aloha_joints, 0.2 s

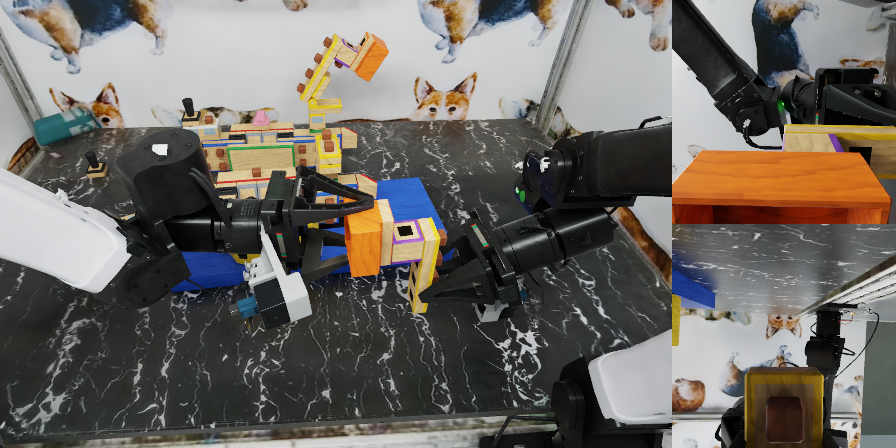R joints -3 73 37 -63 -66 77, 158 -156 126, -4 91 -41, -100 -7 -6, 31. L joints -49 92 34 62 48 90, 161 -78 212, -13 -99 4, 4 -5 -100, 64. Camera -158 -35 505, 74 -4 -67, -6 -100 0
[-0.863, 1.608, 0.588, 1.089, 0.843, 1.565, 0.69, -0.056, 1.266, 0.646, -1.092, -1.158, 1.341, 0.34]

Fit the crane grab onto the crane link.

[-0.863, 1.608, 0.588, 1.089, 0.843, 1.565, 0.90, -0.057, 1.266, 0.646, -1.092, -1.158, 1.341, 0.00]
